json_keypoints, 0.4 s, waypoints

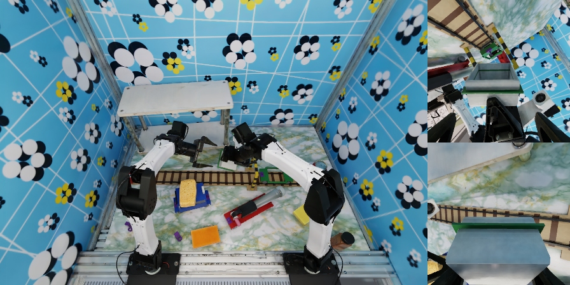R 377 -4 167, 30 41 -86, 0 -91 -42, 75. L 387 74 193, 3 -90 -44, 84 -21 50, 92. Camera -115 62 894, 64 1 -77, 0 -100 -1
{"right": {"points": [341.8, -52.4, 270.9, 377.3, 39.2, 187.3, 377.6, -46.5, 147.2]}, "left": {"points": [383.8, 182.0, 245.6, 434.3, 62.1, 220.9, 340.2, 86.0, 165.5]}}

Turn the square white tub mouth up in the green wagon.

{"right": {"points": [345.7, -49.1, 269.1, 381.5, 38.0, 183.9, 382.1, -37.3, 148.0]}, "left": {"points": [383.9, 182.1, 245.8, 434.5, 62.2, 221.2, 340.1, 86.1, 165.7]}}
